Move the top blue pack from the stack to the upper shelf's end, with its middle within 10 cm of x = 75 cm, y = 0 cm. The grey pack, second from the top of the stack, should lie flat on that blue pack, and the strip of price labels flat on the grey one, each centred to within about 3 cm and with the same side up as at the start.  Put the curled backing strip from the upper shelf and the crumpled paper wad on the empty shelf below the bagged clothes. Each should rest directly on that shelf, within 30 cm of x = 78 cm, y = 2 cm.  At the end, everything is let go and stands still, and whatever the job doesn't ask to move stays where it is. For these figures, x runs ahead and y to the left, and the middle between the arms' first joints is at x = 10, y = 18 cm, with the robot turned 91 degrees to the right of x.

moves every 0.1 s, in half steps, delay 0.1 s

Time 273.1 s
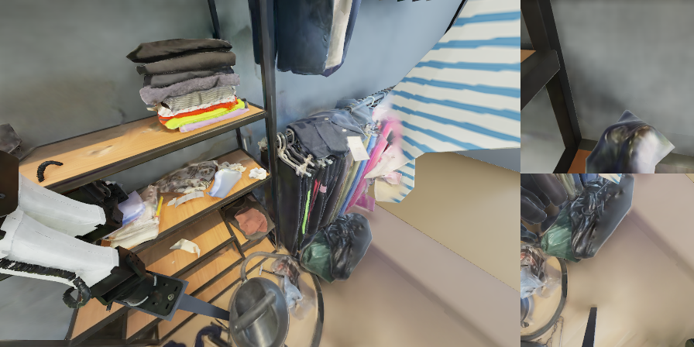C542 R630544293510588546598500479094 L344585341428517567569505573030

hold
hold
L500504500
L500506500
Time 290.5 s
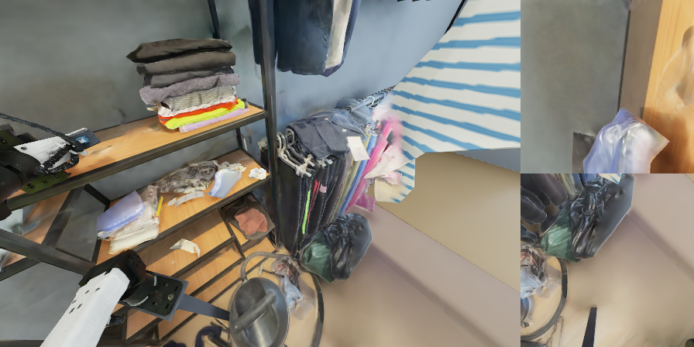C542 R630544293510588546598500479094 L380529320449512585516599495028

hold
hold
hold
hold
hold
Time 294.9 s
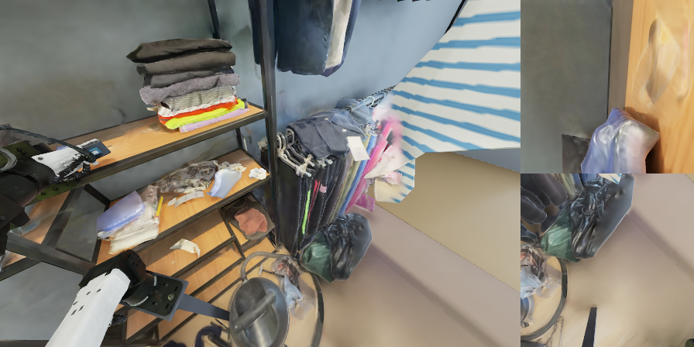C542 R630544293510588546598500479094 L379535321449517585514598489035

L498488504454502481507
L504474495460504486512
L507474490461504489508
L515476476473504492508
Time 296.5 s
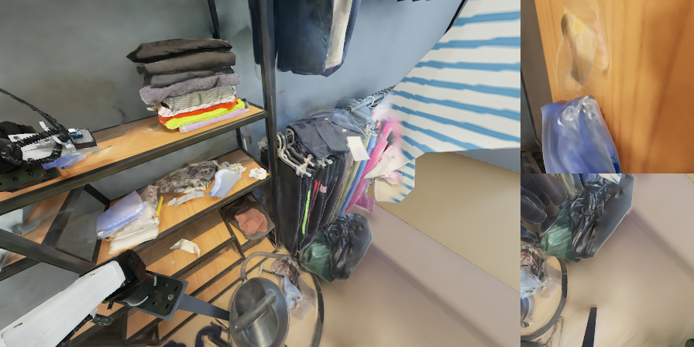C542 R630544293510588546598500479094 L382537315459562567533579448056

L503458499514502509500
L502458501515502509500
L500460504515502509500
L499464506514502509500
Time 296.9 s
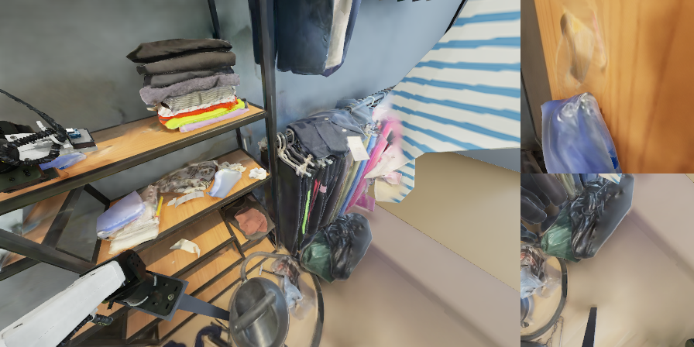C542 R630544293510588546598500479094 L383536314459562567533578447056

L497470507512500508500
L496478509510500507500
L496484509509500504500
L494488508507500503500
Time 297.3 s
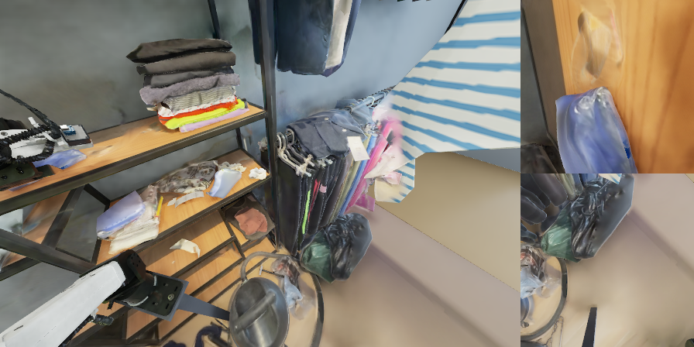C542 R630544293510588546598500479094 L383533314458558570531581451056

L495494506
L500498504
hold
L502504501
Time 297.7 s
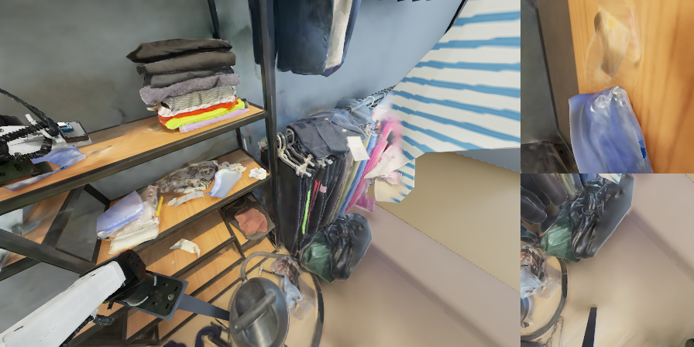C542 R630544293510588546598500479094 L383531315457555571529583453056

L502504501
L502506501
L502506501
L502504501
L502504501
L502504501
L500504500
L500504500
L500504500
L498504499
L498504499
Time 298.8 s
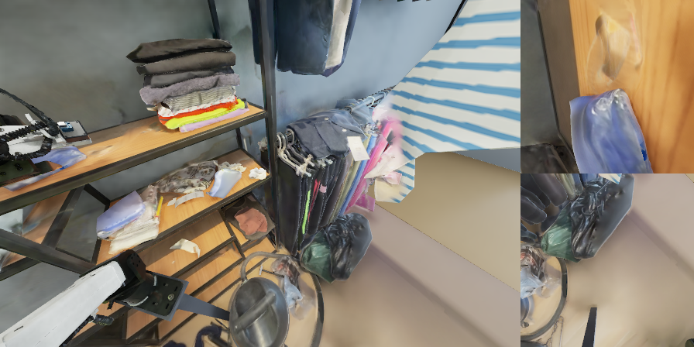C542 R630544293510588546598500479094 L383531315458555572529583453056

L527496504501506489500
L558488509505514480500
L565484508505514476500
L569484499504512469500
L566494495501508465500
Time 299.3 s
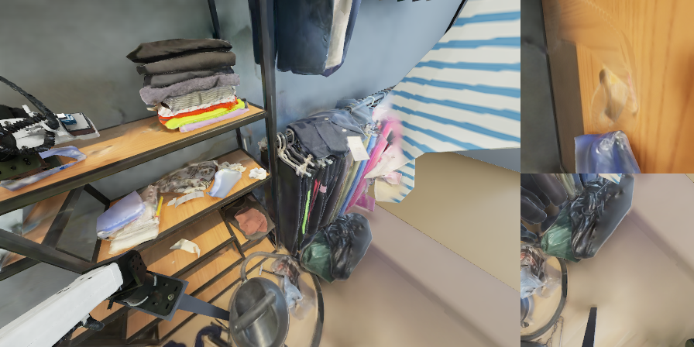C542 R630544293510588546598500479094 L391529318470555578528583452056

L547502493496502471500
L552510493496504470500
L554514492496504467500
L543512493497502474500
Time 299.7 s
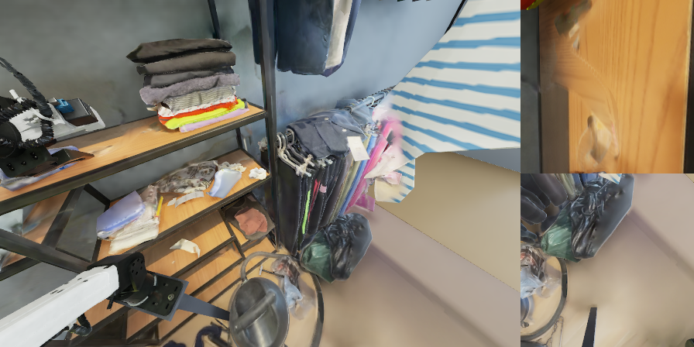C542 R630544293510588546598500479094 L402528318487557581536579451056

L547520493497502472506
L550528492498502471506
L543526493498502475500
L540522499502500472500
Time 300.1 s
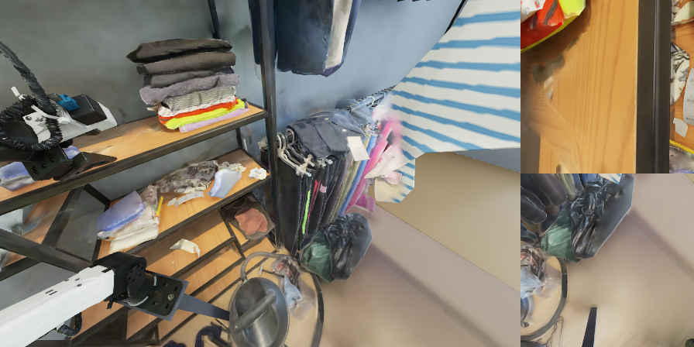C542 R630544293510588546598500479094 L416532318508558581541572444061

L546518506506500468500
L545516508508502473500
L551514508509504471500
L556514513511502467500
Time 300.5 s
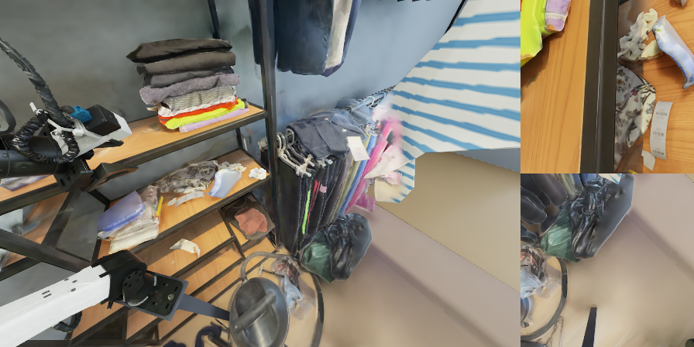C542 R630544293510588546598500479094 L424537316520558579545566440061

L552514511510502469500
L552520516509496467500
L552522522509492462500
L553528523508492464500
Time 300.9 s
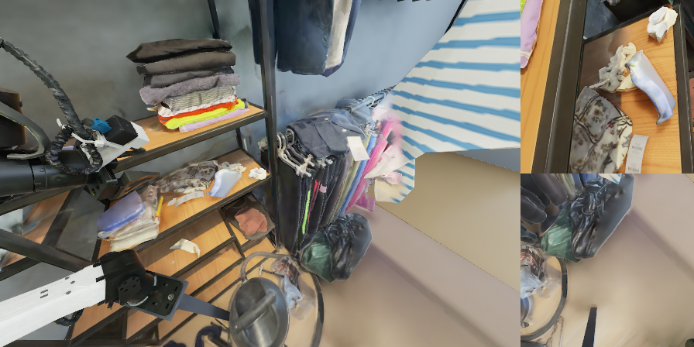C542 R630544293510588546598500479094 L434544316534554577550559436061

L546534530508486464500
L543534535509482462500
L540538538507480461500
L533540542507478461500
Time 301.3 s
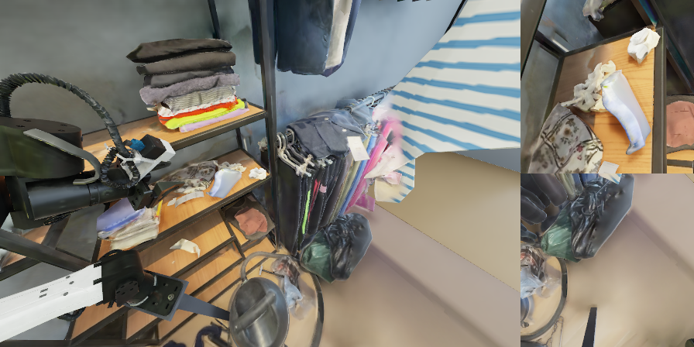C542 R630544293510588546598500479094 L442555319540551576558550436061

L527538546507478461500
L523538546507478461500
L517538548507478461500
L512540550507476461500
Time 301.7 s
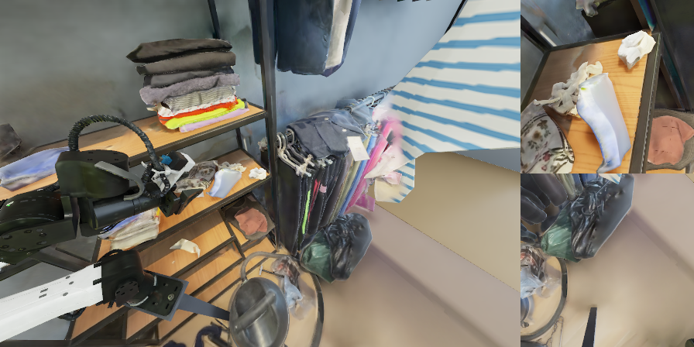C542 R630544293510588546598500479094 L447568324541547578568541440061

L511534547505480465500
L508538548503482464500
L505540551503484461500
L505528542503488466500
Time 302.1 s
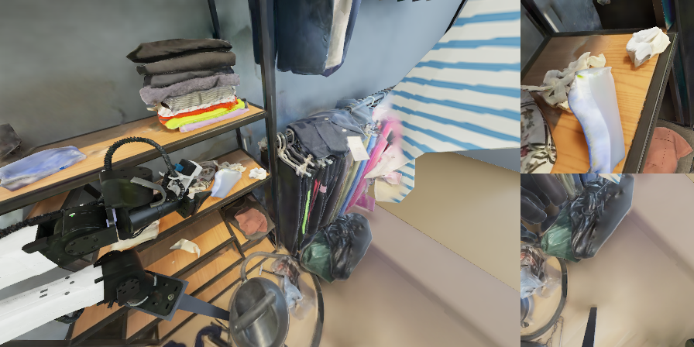C542 R630544293510588546598500479094 L446580330537544582579531447061

L506522545502488463500
L504512553502488459500
L496508565501486456500
L497500563500490458500
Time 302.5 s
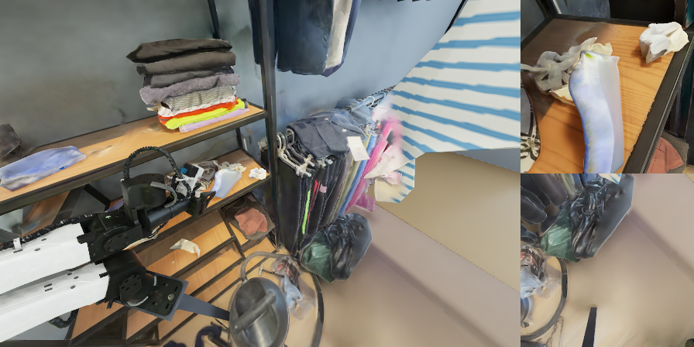C542 R630544293510588546598500479094 L444589337535544583587517454061

L506480558504494458500
L512470541509500467500
L520470533511502476500
L522476528509502485500
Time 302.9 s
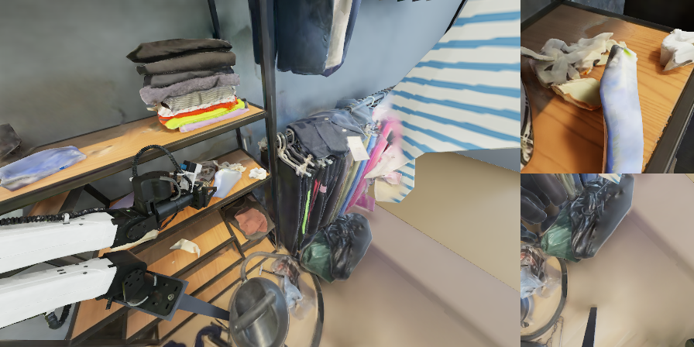C542 R630544293510588546598500479094 L442593344537542583591503458061

L520484529507500490500
L518482528508500493500
L517476530510500493500
L518472533510500493500
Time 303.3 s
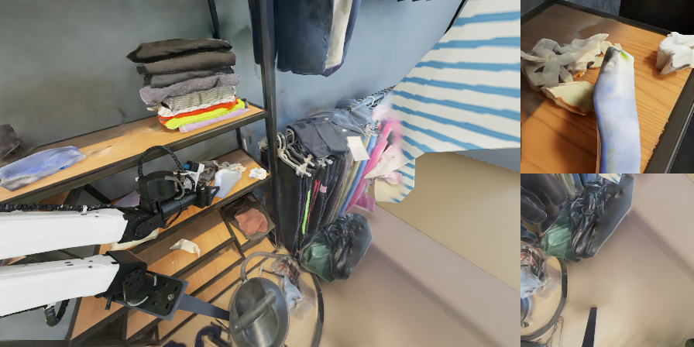C542 R630544293510588546598500479094 L444595346539542582591500457061

L519470535510500493500
L517466534512500493500
L515466529512500493500
L511466523511498494500
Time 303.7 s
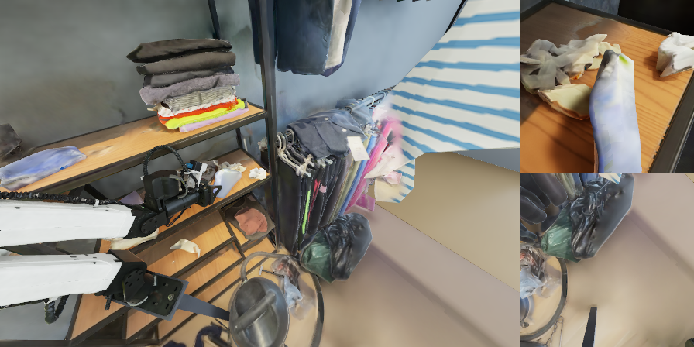C542 R630544293510588546598500479094 L445596348539543582590500457061

L510466522510498493500
L509468519509498495500
L509468519509498495500
L508474517509498495500
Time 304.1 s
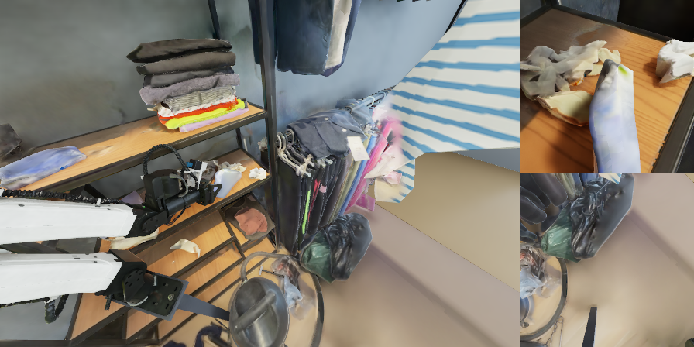C542 R630544293510588546598500479094 L446594349540540583590499457061

L504486511
L500498504
hold
hold
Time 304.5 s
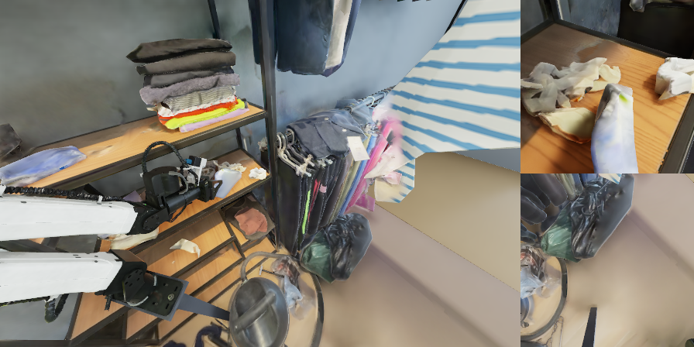C542 R630544293510588546598500479094 L446592351540537584590499457061

hold
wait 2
L507504514
L514508526
L518508533500500500500
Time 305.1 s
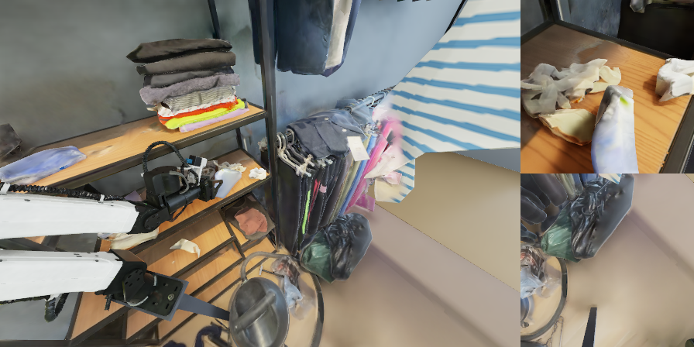C542 R630544293510588546598500479094 L446592351540537584590499457061

L512502521
L512494517
L510496516
L512500517
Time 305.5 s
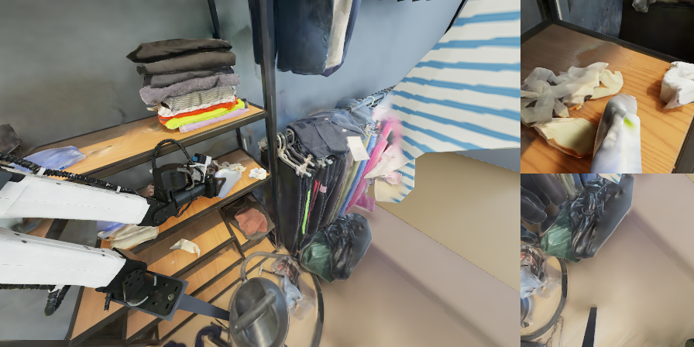C542 R630544293510588546598500479094 L448594356540538584591499458061

L513504515
L510502511
L510502511
L510502511500502500500
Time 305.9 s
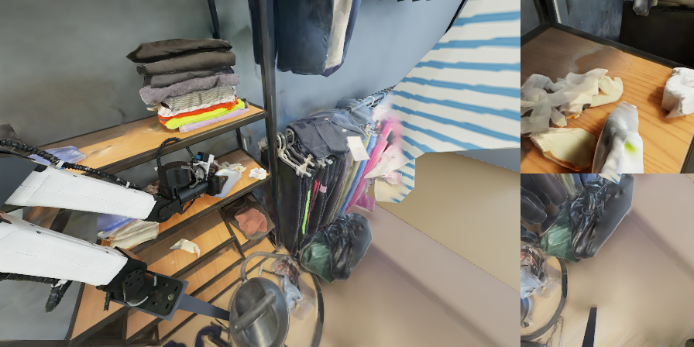C542 R630544293510588546598500479094 L450594359540537584591499458061

L509502509
L505502503500502500494
L504502497500502500494
L504504495499502502487
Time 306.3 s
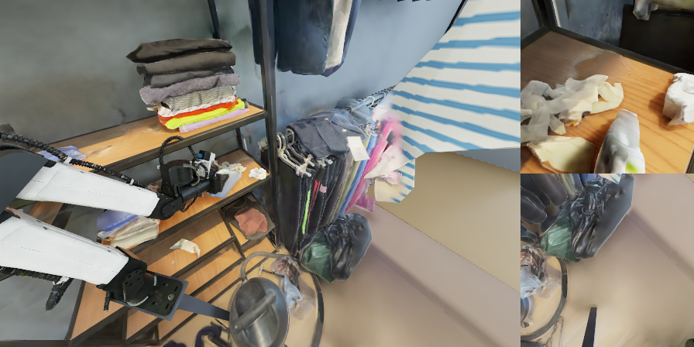C542 R630544293510588546598500479094 L451594361540537584591499458058

L503506495499502502487
L503506495499502502487
L502506496499502502487
L502506496499502502487
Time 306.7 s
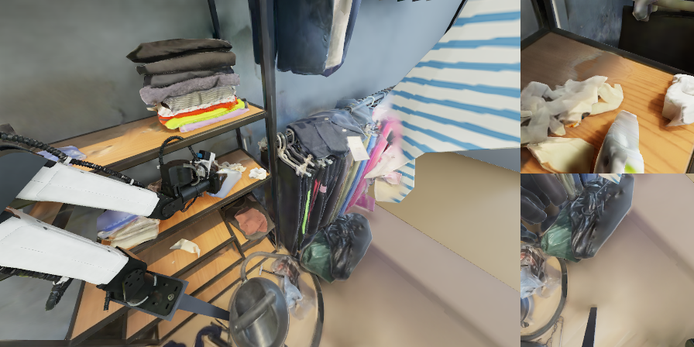C542 R630544293510588546598500479094 L451594361540537584591499458039

L502506496499502502487
L502504496499502502487
L502504496499502502487
L499504497497502501487
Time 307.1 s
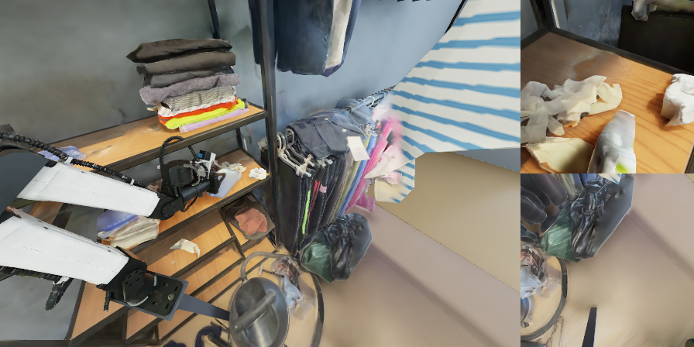C542 R630544293510588546598500479094 L451594361540537584590499457022

L499504497497502501488
L499504497499500502494
L499504497499500502494
L499504497499500502494
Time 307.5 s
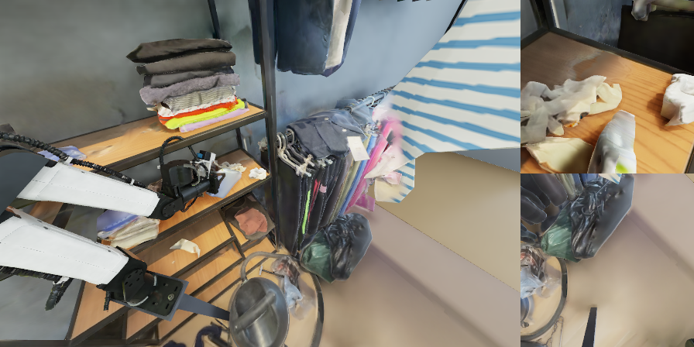C542 R630544293510588546598500479094 L451594361540537584590499457020

L499504497499500502504
L499504497
L499504497
L499504497
L499504497
L499504497
L499504497
L499504497
L499504497
L499504497
L499504497
L499504497
L499504497
L499504497
L499504497
L499504497
L499504497
L498504499
L498504499
hold
L498504499
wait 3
L498496495503500499500
L498488490505502498500
L498480486507502499500
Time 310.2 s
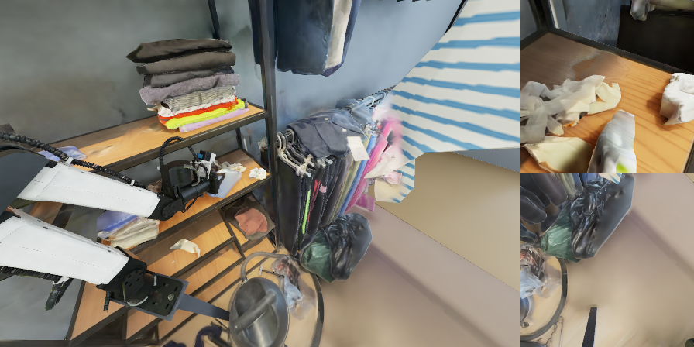C542 R630544293510588546598500479094 L451594360540536584590499457020

L499472484510502498500
L500456467520508505500
L500440452531512510500
L509430438535518514500
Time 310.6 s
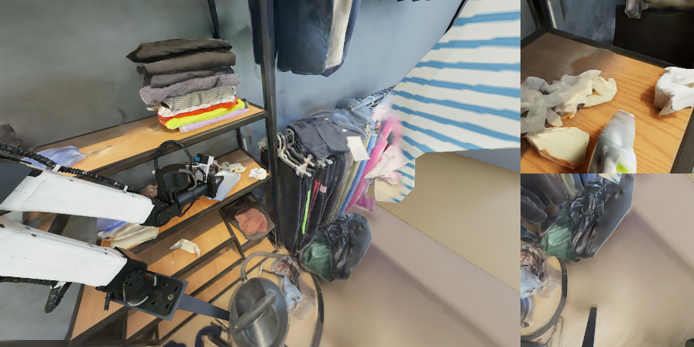C542 R630544293510588546598500479094 L450594356541535584590500456020

L520420439537520515500
L523426451531518514500
L523416447529520514500
L522408439527524513500
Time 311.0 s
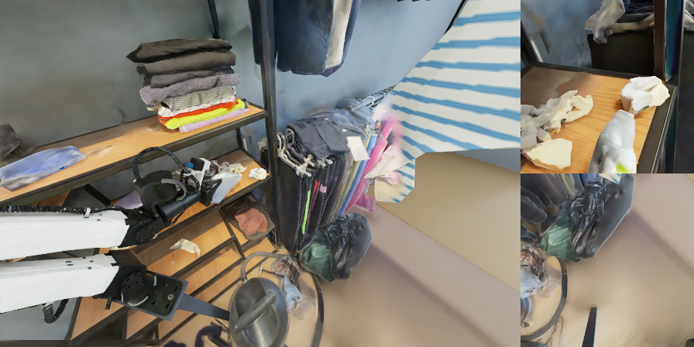C542 R630544293510588546598500479094 L454584343551525582582515445020

L519386431529528509500
L515372430530530507500
L508358431526532506500
L506342426525534503500
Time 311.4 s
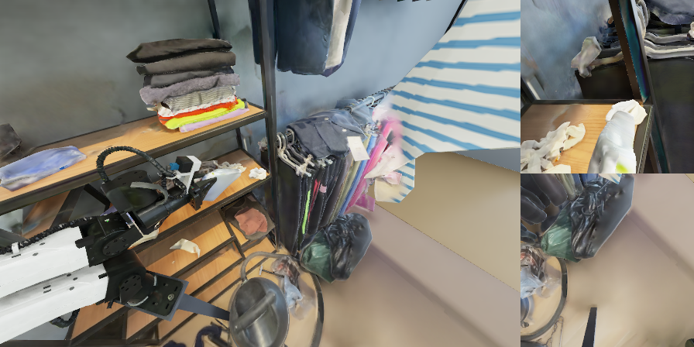C542 R630544293510588546598500479094 L456570333560517578574526438020

L498340420522536501500
L492346413517536501500
L484350411515534505500
L478354410514530509500
